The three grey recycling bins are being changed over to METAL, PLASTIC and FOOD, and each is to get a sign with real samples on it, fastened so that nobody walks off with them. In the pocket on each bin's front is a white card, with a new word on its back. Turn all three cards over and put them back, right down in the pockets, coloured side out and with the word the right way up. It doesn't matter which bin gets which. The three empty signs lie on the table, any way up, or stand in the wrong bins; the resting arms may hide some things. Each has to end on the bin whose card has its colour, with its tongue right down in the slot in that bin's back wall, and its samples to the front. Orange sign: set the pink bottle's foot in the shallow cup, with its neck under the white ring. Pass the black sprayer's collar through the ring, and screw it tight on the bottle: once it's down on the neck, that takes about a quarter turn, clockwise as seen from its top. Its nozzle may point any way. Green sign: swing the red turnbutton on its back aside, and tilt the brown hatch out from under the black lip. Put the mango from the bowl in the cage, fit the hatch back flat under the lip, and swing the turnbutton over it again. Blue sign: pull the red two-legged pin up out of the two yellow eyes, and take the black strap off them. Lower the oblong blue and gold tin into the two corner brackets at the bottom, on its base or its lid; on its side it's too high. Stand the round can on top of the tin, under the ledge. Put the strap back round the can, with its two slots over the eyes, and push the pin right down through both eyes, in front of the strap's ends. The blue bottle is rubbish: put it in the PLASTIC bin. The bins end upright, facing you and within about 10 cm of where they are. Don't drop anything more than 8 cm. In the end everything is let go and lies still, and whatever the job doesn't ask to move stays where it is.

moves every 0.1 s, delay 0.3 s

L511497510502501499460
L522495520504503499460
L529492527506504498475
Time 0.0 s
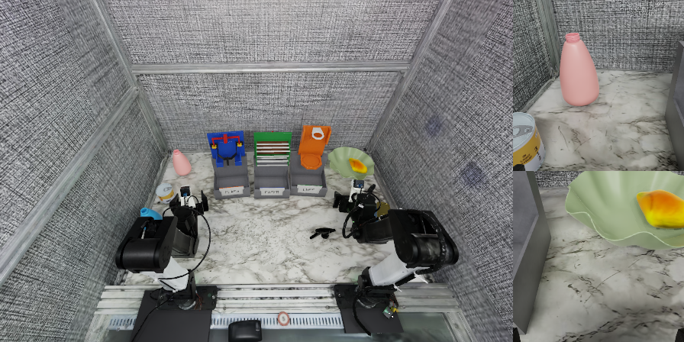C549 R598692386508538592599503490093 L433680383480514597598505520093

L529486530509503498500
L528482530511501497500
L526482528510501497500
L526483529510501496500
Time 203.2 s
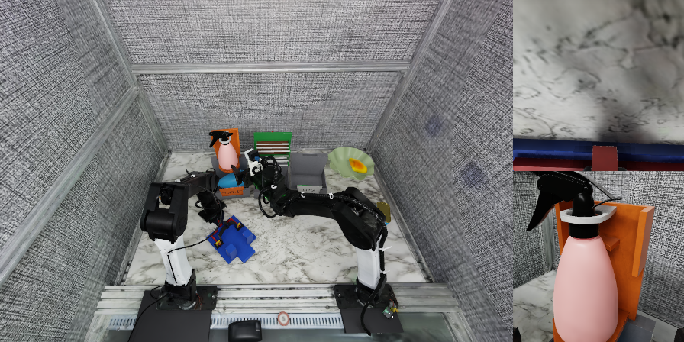C549 R486649394441500581581500559092 L461712361523595479569499573013

L499502505
L499502505
L500502504502502501490
L500502502502504501490
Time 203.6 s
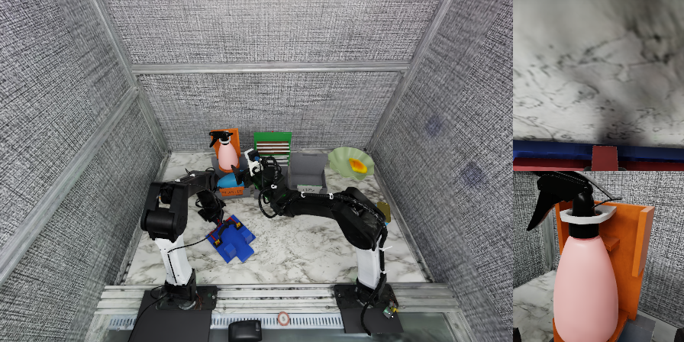C549 R486649394441500581581500559092 L460712361522595480569500572013

L497502505502503501490
L494502507502503501490
L495502507
L494502508
L494502508
L494502508
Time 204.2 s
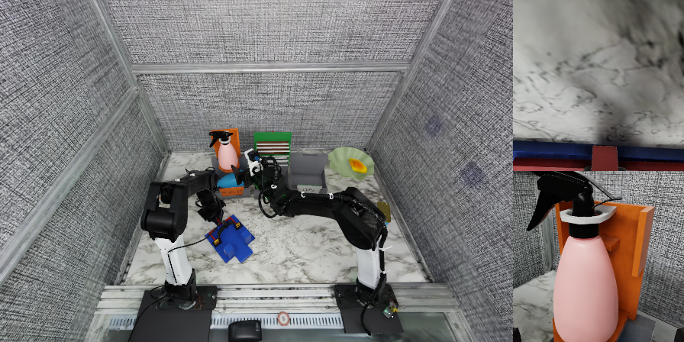C549 R486649394441500581581500559092 L459712362521596480571499570013

L494502508
L495501507
L497501506
L499501504
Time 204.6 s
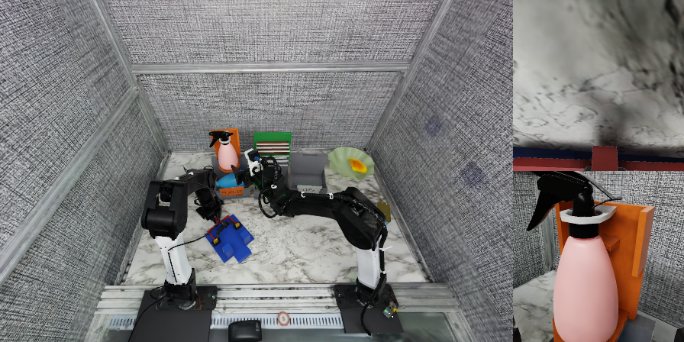C549 R486649394441500581581500559092 L457713365520596481571499571013

hold
hold
hold
hold
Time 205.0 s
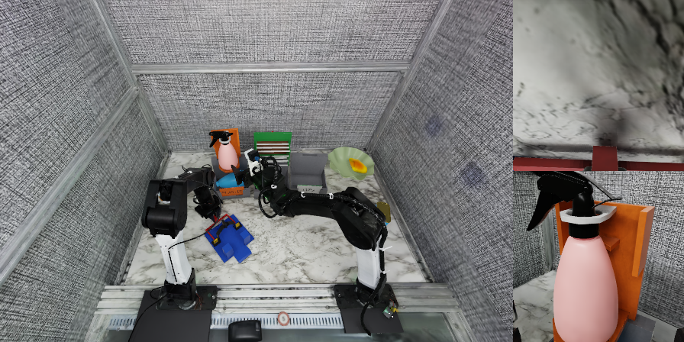C549 R486649394441500581581500559092 L456713366520596481571499570013

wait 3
L502490500
L502479500
L493467504
L485456504
L472450505497501498490
L464448504495503498490
L463465502493504498490
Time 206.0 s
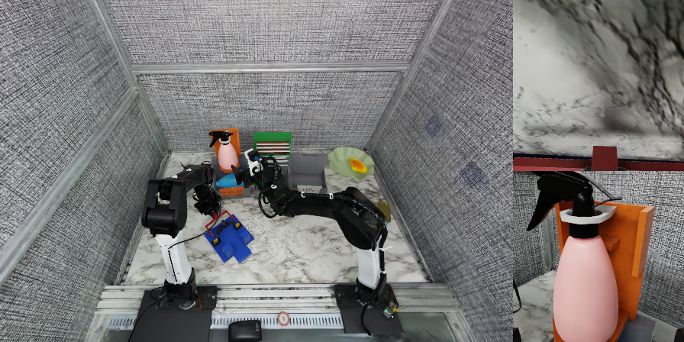C549 R486649394441500581581500559092 L454707371519597485571497570013

L465484499491505498490
L480496489490505497490
L484507490492505497490
L485512495494505497490
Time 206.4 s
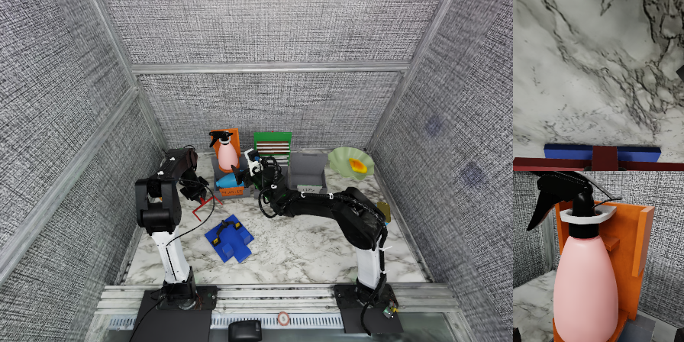C549 R486649394441500581581500559092 L438697380518597487571496570013

L489508498496503497490
L488510502497502497490
L489509503499503497490
L489510506500503498490
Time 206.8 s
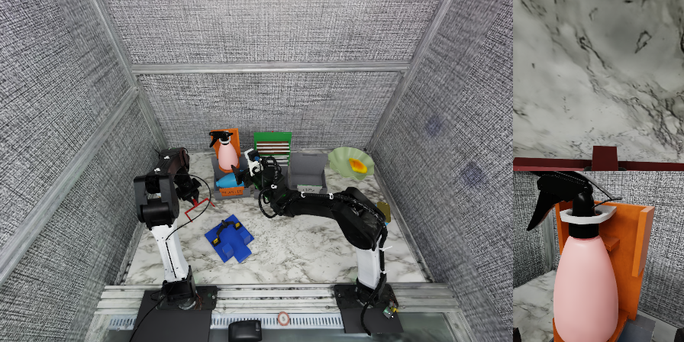C549 R486649394441500581581500559092 L432703380518596481573500568013

L490512505
L494507503
L500505501
L503504500
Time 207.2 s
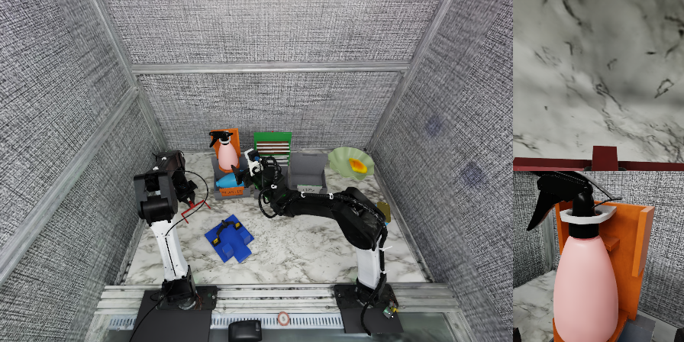C549 R486649394441500581581500559092 L427709382518596480575500567013

L505504498
L505504496499500497490
L506505493498500497490
L506505491497499497490
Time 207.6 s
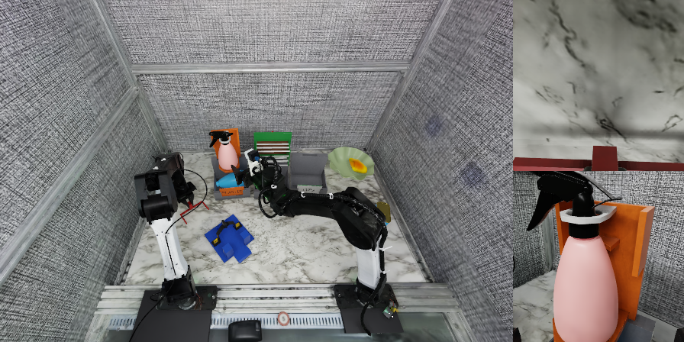C549 R486649394441500581581500559092 L425712384517597482575499566013

L506506491497499497490
L507506491497499497490
L507504491497499497490
L507503491497499497490
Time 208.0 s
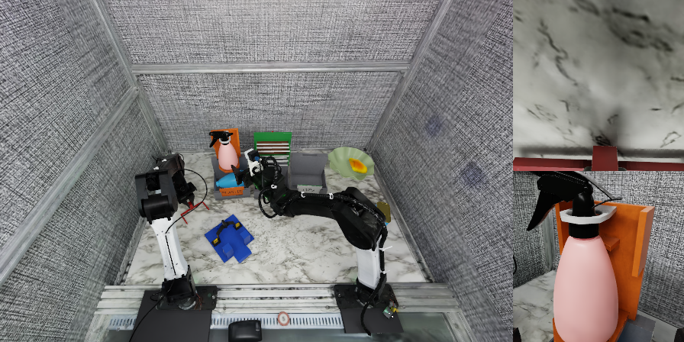C549 R486649394441500581581500559092 L425714384517597482575499566013

L506503491497499497490
L506503491497499497490
L507503491497499497490
L507503491497499497490
L507503491497499497490
L506503491497499497490
R512509501502498498500 L507503491497499497524
R523518502504495497500 L507503491497499497524
R525520502504495496500 L507502491497499497519
R517511500503496498500 L504487495497499497500
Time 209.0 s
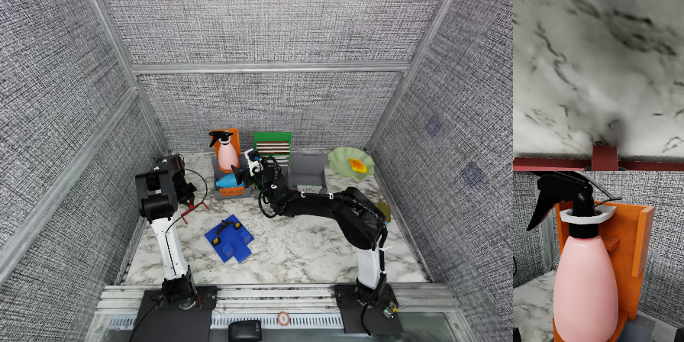C549 R487650395440499580580500560092 L425715384517597482575499566026

R504495495504496500500 L502475498498499497500
R498491492504496501500 L500464500
R499494493502497501500 L498458504
R500495494 L508456494499500499500
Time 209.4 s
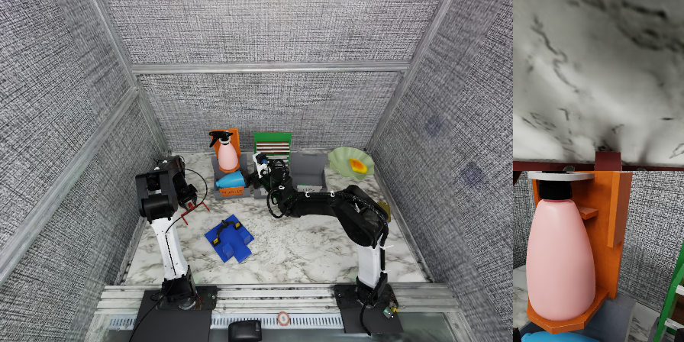C549 R493656397439501580580497561092 L425714383518596480575500566036

R501496494 L519457483499500499500
R501497495 L525460476499500499500
R501496496 L531455475502500501500
R501492497 L535454476505500502500
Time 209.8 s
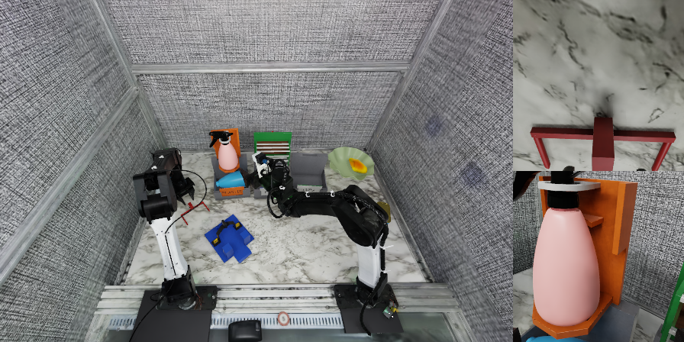C549 R493656396438500578578497562092 L425705383518596480575500566036

R501492498 L535458474505499502500
R500495498 L536465472505498502500
L536470472505497502500
R499503500 L536474472506497503500
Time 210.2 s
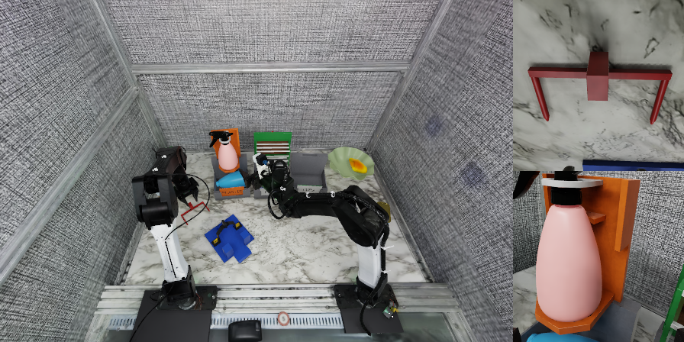C549 R493655396437499578578497563092 L434696377516597482577499564036

R500504501 L537475475507497503500
R501503501 L536475476508496503500
R501503501 L536476476508496503500
R501503501 L535478475508496503500
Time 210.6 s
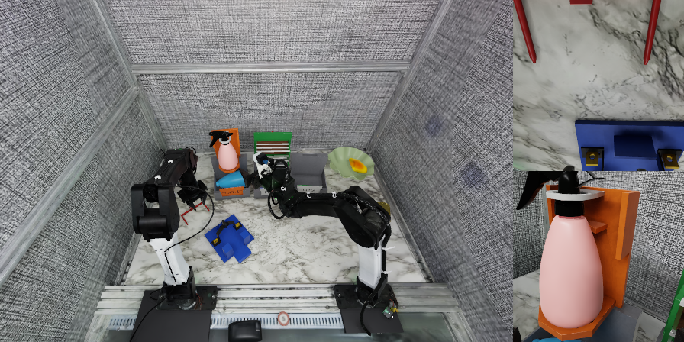C549 R493654395437498578578497563092 L447690367513598485577500563036

R500503501 L534481474508495503500
R500502501 L531483476507495503500
R501502501 L521486483506495503500
R500502501 L517491487506495502500
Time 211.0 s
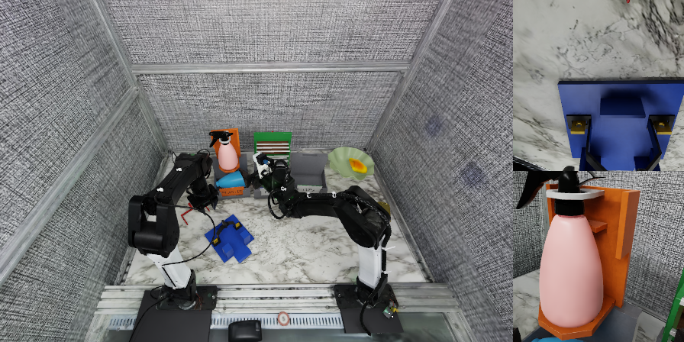C549 R493654395437498578578497563092 L459686358510599490578499563036

R500502501 L514496488505495502500
R500502501 L513497488505496502500
R500502501 L514495491506497501500
R500502501 L511494493506497501500
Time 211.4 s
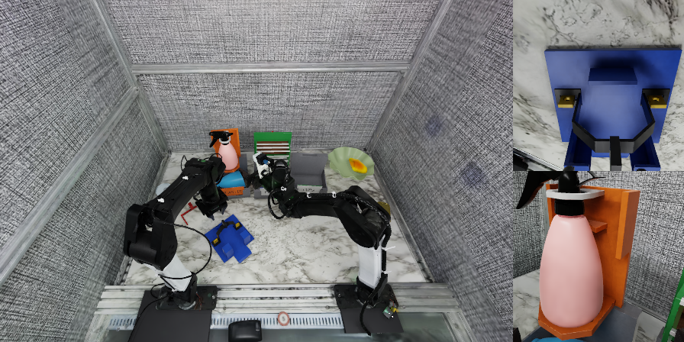C549 R493654395437498578578497563092 L465686353508599491577500564036

R500502501 L508493494506497501500
R500502501 L507493495506497500500
R500502501 L507493495506498500500
L507493495505498500500
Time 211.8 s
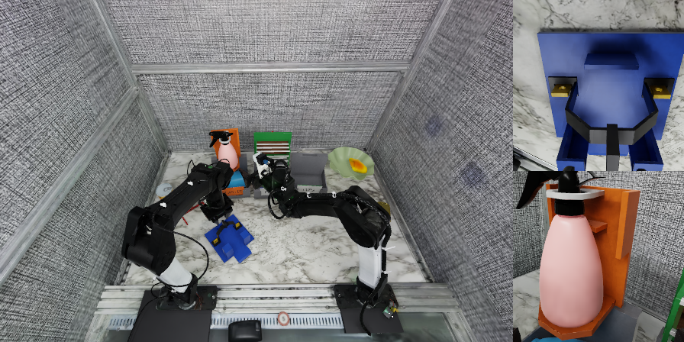C549 R493654395437498578578497563092 L468687351506600493576500565036

L507493495505499500500
L505492496505498500500
L502491497504498500500
L501490499504499500500
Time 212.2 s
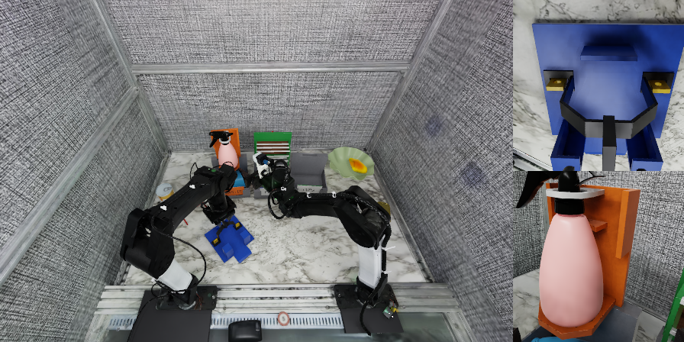C549 R493654395437499578578497563092 L470688350506600494576499565036

L500490499504499499500
L500490499504499499500
L501490499504499499500
L500492499503500500500
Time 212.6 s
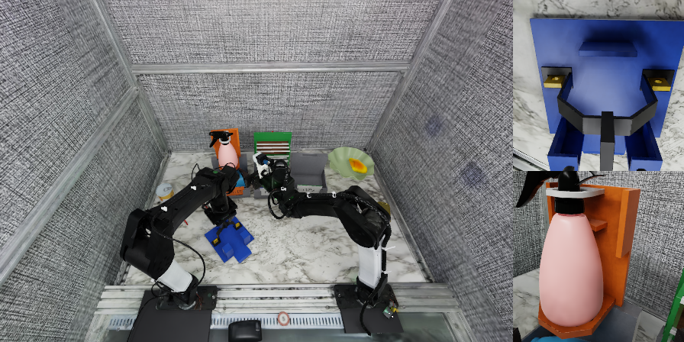C549 R493654395437499578578497563092 L471688349505600495575500566036

L500495499
hold
hold
hold
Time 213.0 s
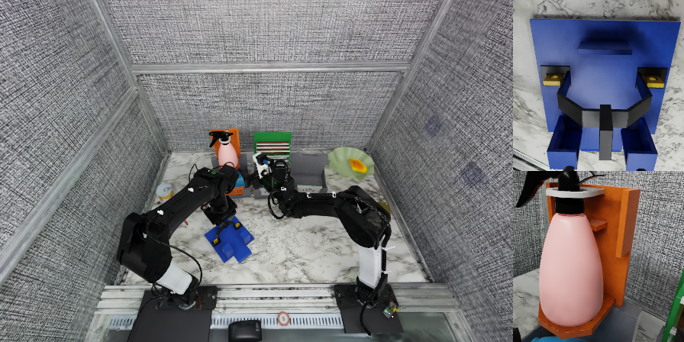C549 R493654395437499578578497563092 L471686349506600498575497566036

hold
hold
L501499501
hold
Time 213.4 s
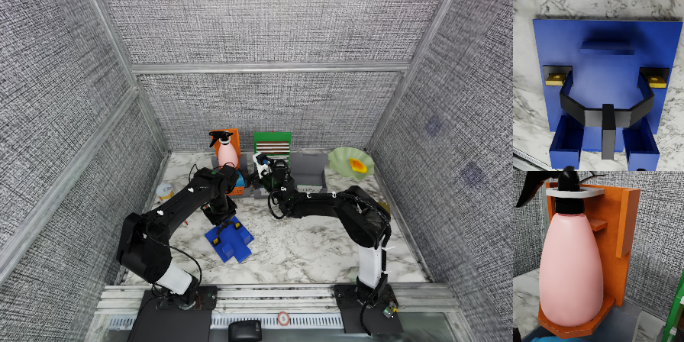C549 R493654395437499578578497563092 L471686349505600497575498566036

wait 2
L500508501
L500515501
L500519501
L500518500
L500517501
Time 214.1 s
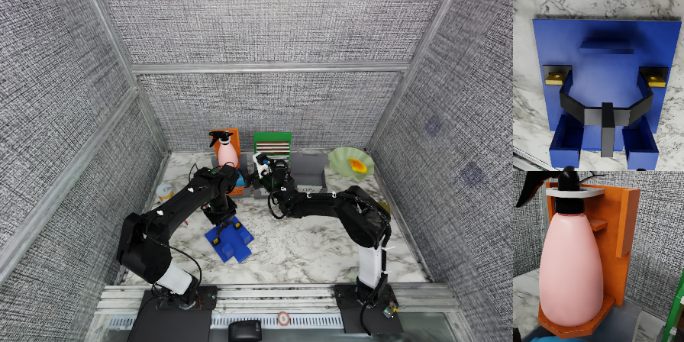C549 R493654395437499578578497563092 L471686349506600498575497566036

L500516501
L500518500
L500518500
L500518500
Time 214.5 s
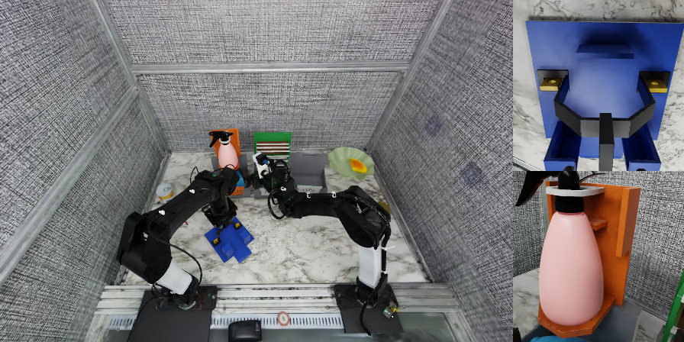C549 R493654395437499578578497563092 L471689349506600499575496566036

L499518500
L499517500
L499514499
L499512499
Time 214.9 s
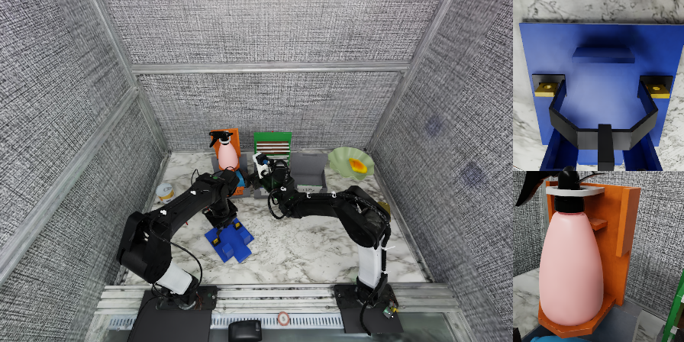C549 R493654395437499578578497563092 L471692350506600499575496566036

L499510499
L498510498
L498510498
L498510498
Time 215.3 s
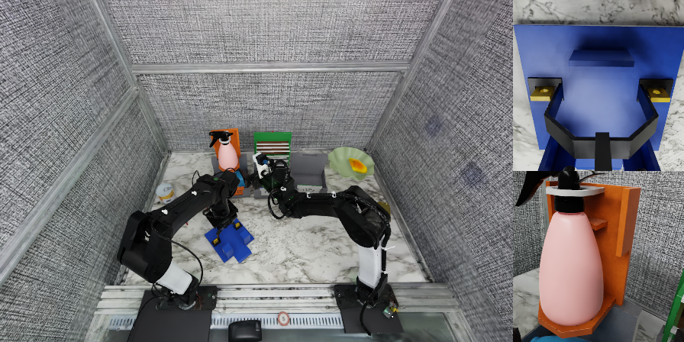C549 R493654395437499578578497563092 L471693350507600500575495566036

L498509498
L499505499
hold
hold
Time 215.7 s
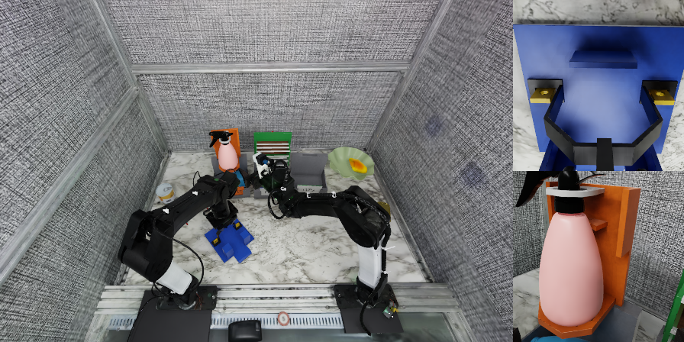C549 R493654395437499578578497563092 L471695349506600498575497566036

hold
hold
L498500502501499501500
L496499504
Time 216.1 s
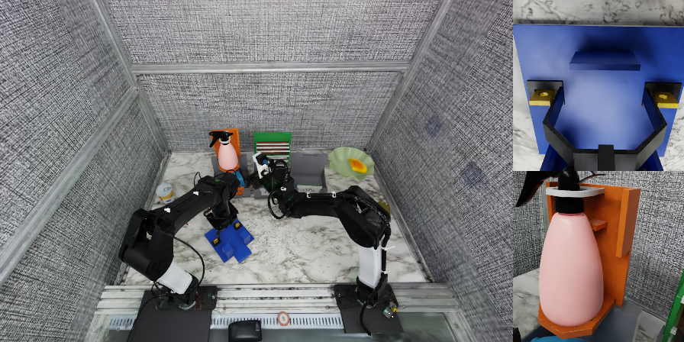C549 R493654395437499578578497563092 L471695350506600498575497566036

L494498506502500502500
L494498507502500503500
L495498506502500502500
L495498505
L496498504
L496497504
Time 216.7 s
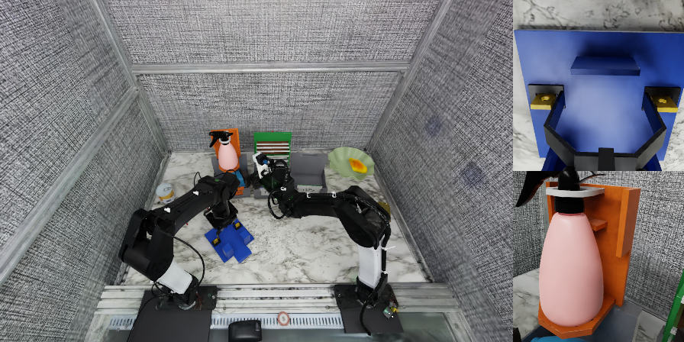C549 R493654395437499578578497563092 L470695350504600499575497566036

L496498504
L496498504
L496498504
L497498503
L499498501
hold
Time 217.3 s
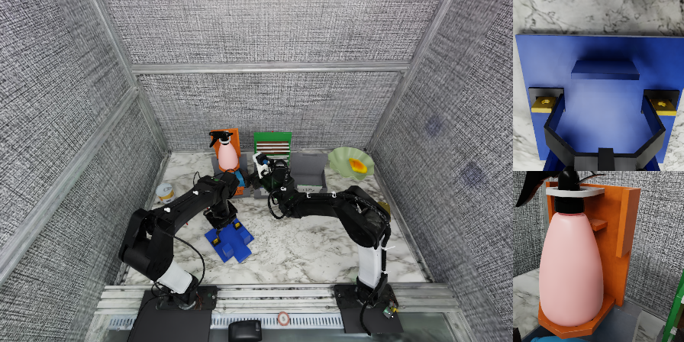C549 R493654395437499578578497563092 L469695351503600500575497566036

L501499499
L502499499
L502499499
L502499499
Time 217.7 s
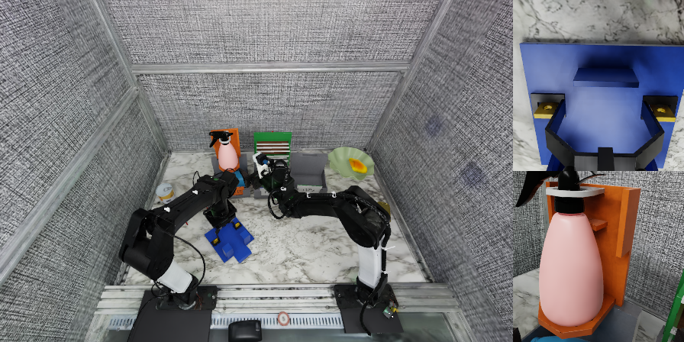C549 R493654395437499578578497563092 L469695352502600501575498566036

L502499499
L502499500
L502499500
L502499500
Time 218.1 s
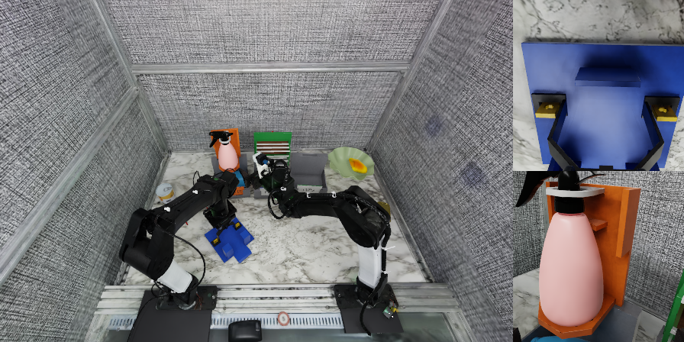C549 R493654395437499578578497563092 L469695352502600500575498566036

hold
hold
hold
hold
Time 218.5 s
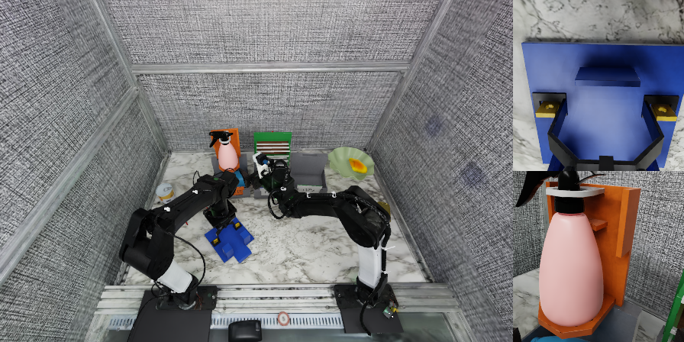C549 R493654395437499578578497563092 L469695352502600500575498566036

L501500500500500500464
L501500500500500500464
L500500500500500500486
L500500500500499500494
L500500500500499500494
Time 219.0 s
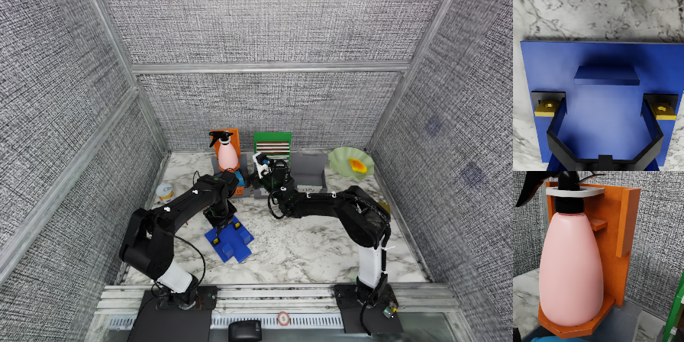C549 R493654395437499578578497563092 L469694352503600500575498566007

L500500500500500500494
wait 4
L500496500
L500492500
L500489500
L500488499
L499487498
L499486498
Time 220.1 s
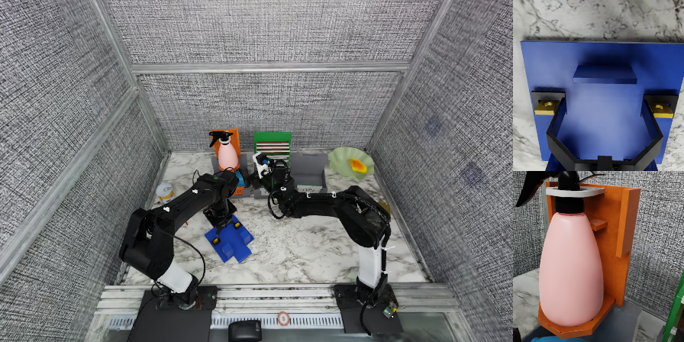C549 R493654395437499578578497563092 L469692352503600500575498566007

L499483498
L499480498
L499478498
L498478496
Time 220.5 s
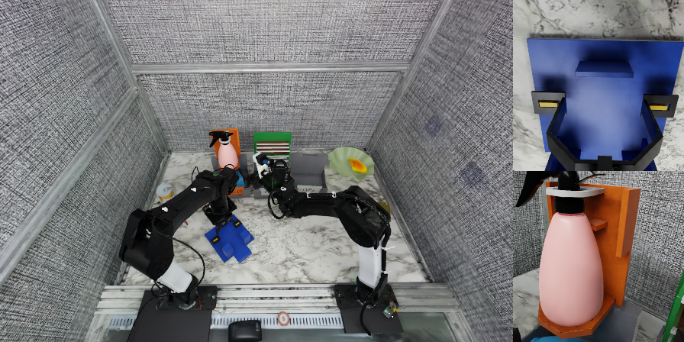C549 R493654395437499578578497563092 L469688352503600500575498566007

L497485495
L497491495
L497496495
L498496497
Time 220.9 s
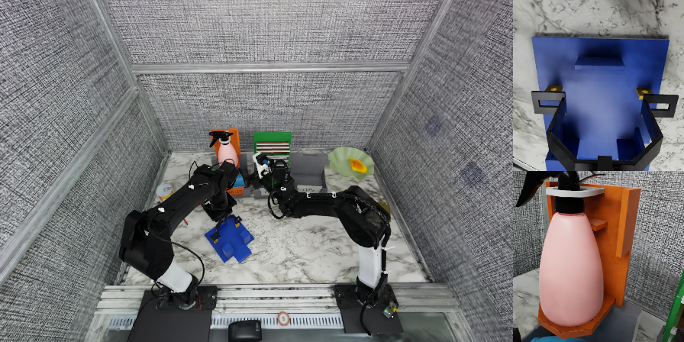C549 R493654395437499578578497563092 L470683353503600501575497566007

L499496498
L500496498
L500496499
L500497499
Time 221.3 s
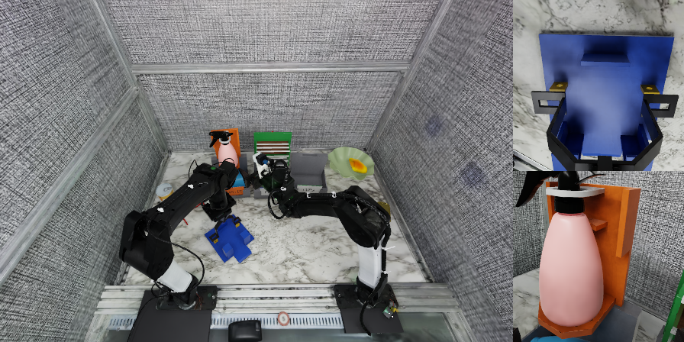C549 R493654395437499578578497563092 L469683352502600499575499566007

hold
hold
hold
hold
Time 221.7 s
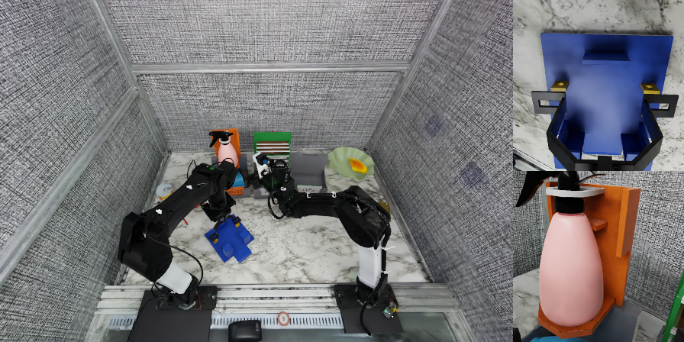C549 R493654395437499578578497563092 L469682352503600500575498566007

R513493496498503500486
R525485492496505499486
R536479488494507499492
R545471486493509500500
